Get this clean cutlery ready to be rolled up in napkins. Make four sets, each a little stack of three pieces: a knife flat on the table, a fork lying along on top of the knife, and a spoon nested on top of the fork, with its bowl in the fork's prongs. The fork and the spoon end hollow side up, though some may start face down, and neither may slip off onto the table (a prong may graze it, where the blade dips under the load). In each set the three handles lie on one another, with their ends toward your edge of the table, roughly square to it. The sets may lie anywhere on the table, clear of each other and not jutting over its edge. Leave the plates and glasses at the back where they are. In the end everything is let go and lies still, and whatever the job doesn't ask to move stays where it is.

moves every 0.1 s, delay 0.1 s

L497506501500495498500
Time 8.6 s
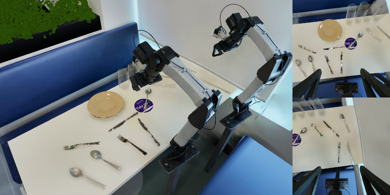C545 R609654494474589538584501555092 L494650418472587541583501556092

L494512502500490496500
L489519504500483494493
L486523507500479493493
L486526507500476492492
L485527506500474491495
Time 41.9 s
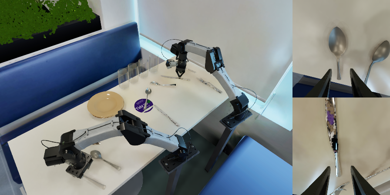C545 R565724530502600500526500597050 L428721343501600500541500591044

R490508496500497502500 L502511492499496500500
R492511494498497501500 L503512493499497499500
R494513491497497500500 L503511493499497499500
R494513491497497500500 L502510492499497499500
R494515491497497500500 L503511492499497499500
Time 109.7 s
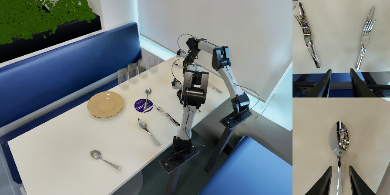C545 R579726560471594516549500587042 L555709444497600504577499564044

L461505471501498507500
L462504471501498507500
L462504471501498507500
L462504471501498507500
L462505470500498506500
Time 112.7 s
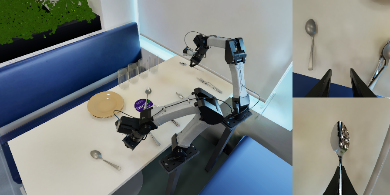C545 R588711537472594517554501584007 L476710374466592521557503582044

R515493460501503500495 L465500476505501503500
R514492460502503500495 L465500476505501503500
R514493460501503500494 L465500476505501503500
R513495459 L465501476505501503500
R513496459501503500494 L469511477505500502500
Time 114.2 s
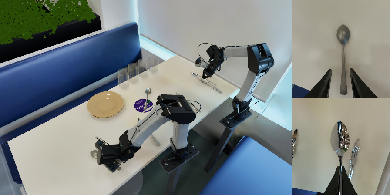C545 R601711505473594521561500579007 L454721355456586524553504584044

R507510499499503499494 L507523503504500495500
R508509500499503499494 L507522503504500495500
R508510500499503500494 L506522502503500495500
R508511499 L506520502503500496500
R506509498 L507518502503500496500
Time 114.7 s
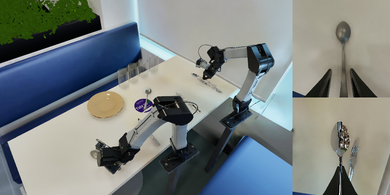C545 R603713505473594522563499578007 L454724355456586524554504584044

R504507498 L508516503504500495500
R503506498 L507515503504499495500
R503506498 L507515502503499495500
R503506497 L507515502503499495500
R503506497 L506511502503499496500
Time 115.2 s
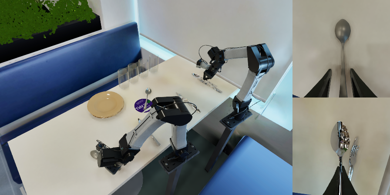C545 R604713505474594522563499577007 L455727356458587525554502584044

R502505498 L503506501
R501503499 L501502501
R500503499
R499502499
R499502499
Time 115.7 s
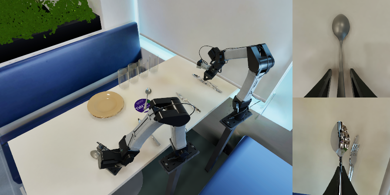C545 R604714505474594522564500577007 L456728356459587526553500585045

R499502499
hold
hold
hold
R514503504500505499494
R525506508501509498494
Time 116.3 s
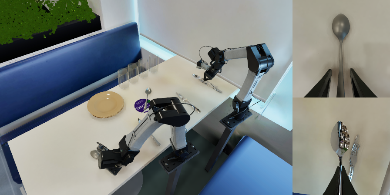C545 R605715505474594522564500577007 L456728356459587526553500585044

R529507509500510498494
R527508506500509498494
R523508504501508498495
R520509501500506497494
R517507501500505497494
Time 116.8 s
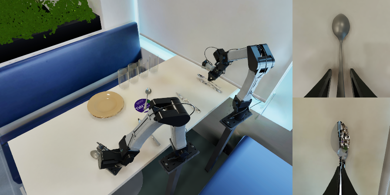C545 R615718507477594524573500568007 L456728356459587526553500585044

R513504502501504497494
R509505500501502498494
R506507498
R505507497
R505506498
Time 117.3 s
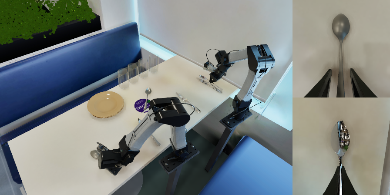C545 R617721506479594525575499566007 L456728356459587526553500585045

R505506498
R504506498
R504505498
R504502499
R503500500
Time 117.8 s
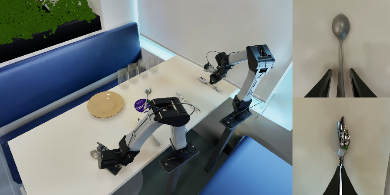C545 R617723505479594525575499566007 L456728356459587526553500585045

R503500501
R503500501
R503500501
R503500501
R503500501
R502500501
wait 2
